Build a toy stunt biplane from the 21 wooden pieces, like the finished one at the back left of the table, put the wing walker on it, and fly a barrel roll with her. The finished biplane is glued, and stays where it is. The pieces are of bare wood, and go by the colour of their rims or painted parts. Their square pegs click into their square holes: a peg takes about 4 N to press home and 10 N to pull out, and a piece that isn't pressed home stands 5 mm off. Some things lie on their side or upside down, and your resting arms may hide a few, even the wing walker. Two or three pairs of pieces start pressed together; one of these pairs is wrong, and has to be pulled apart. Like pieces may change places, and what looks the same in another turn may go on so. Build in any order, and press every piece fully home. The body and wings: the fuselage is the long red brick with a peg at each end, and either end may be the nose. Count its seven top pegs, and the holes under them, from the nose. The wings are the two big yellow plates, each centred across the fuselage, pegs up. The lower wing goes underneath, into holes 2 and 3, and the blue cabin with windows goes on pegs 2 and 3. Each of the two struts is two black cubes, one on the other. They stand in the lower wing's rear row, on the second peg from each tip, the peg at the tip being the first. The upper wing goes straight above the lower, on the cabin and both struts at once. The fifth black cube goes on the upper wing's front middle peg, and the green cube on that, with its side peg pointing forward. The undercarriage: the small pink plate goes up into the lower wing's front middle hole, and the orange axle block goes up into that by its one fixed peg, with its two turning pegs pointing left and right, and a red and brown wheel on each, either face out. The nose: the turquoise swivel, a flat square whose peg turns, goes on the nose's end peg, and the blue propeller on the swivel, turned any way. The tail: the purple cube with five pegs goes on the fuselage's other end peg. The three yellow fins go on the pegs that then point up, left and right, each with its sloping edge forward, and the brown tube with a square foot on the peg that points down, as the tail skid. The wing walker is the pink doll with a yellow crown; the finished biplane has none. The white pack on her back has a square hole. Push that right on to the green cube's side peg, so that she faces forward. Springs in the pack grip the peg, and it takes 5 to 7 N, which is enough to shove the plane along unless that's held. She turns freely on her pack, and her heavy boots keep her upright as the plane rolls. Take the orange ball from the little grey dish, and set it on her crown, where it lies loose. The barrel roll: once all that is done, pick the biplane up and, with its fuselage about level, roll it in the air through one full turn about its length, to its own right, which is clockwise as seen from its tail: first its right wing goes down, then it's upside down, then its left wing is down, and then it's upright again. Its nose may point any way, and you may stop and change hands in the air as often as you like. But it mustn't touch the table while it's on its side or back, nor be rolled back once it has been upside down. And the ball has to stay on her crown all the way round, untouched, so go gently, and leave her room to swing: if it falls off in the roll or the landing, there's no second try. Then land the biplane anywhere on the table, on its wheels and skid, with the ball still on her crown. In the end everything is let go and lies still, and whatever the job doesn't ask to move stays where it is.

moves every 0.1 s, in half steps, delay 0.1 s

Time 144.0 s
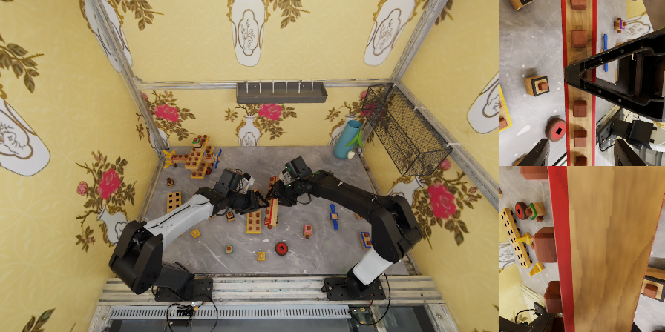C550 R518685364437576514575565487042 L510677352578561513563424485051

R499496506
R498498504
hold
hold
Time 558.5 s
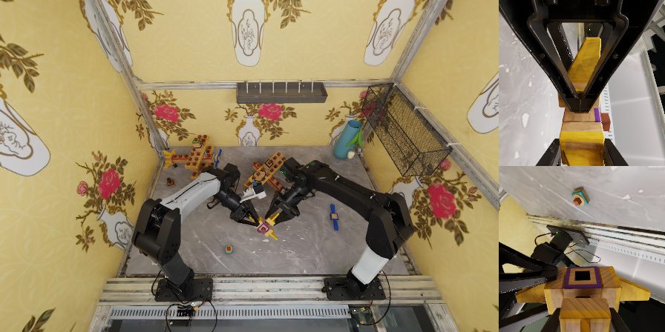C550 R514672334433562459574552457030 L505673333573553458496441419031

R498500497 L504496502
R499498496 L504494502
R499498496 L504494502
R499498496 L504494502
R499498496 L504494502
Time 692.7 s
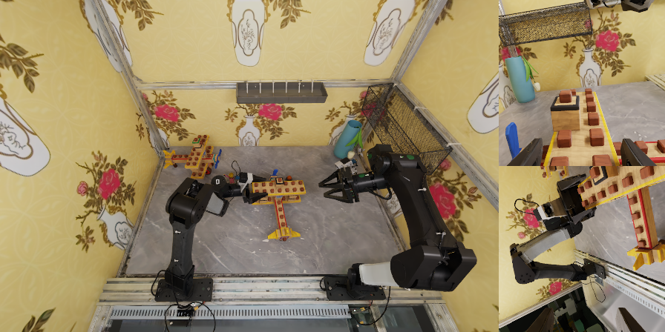C550 R557643347415550514547586480047 L516676374599491503505515401062

L518492491
L520492490501498502490
L520492487
L519490488501500502490
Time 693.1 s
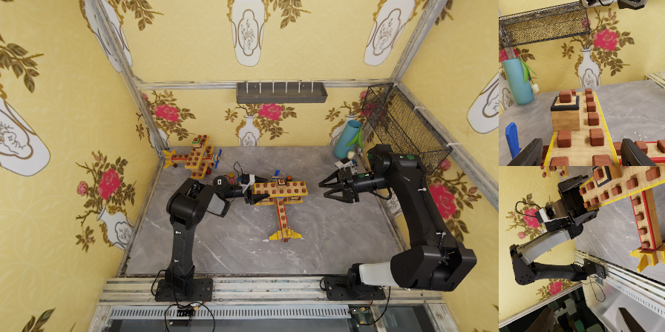C550 R557643347415550514547586480047 L517676373600491503504517402062

L517490489
L514490492
L513488494
L509488495
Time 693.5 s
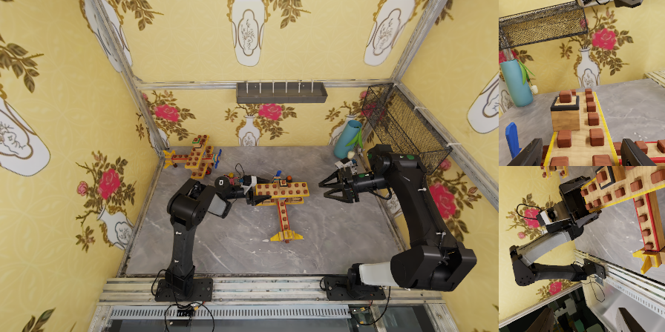C550 R557643347415550514547586480047 L519677372600491502504519402062

L509488495
L508488497
L508488497
L506490495
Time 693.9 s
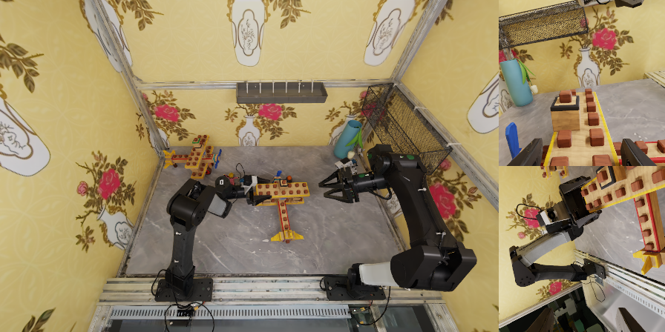C550 R557643347415550514547586480047 L519676372600492503504518402062

L505492496
L501492502
L498494504
L498494504
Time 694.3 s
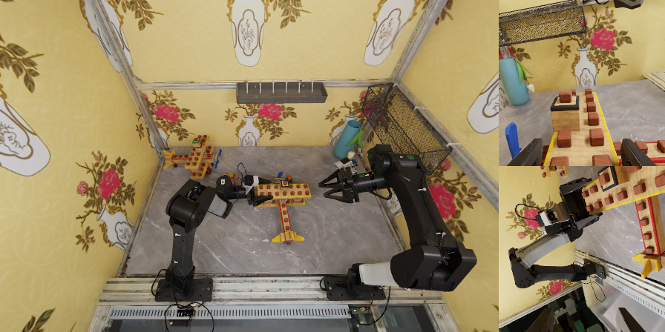C550 R557643347415550514547586480047 L520676371600492502503517401062

L498494504
L498494504
L498494504
L498494504
L497494502
L498494501
L498496501
L495496507504498499490
L493498511506496498490
L495502509506496498490
L497506505506498498490
L497506505506498498490
L497506505506498498490
L497506505506498498490
L497506505506498498490
L497506505506498498490
L498504504
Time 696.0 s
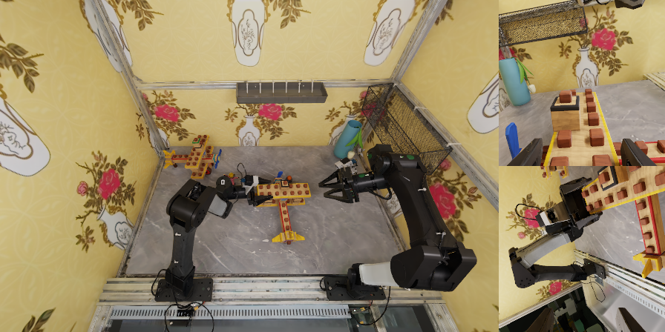C550 R557643347415550514547586480047 L520676371600492503504518402062

L498502504
hold
hold
hold
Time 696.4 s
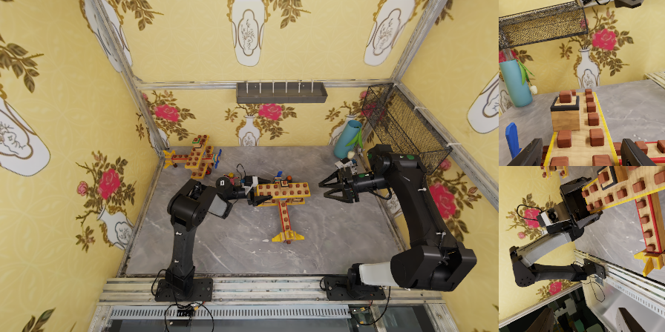C550 R557643347415550514547586480047 L520676371600491503505519402062

hold
hold
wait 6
L500500500500500500523
L500500500501500502523
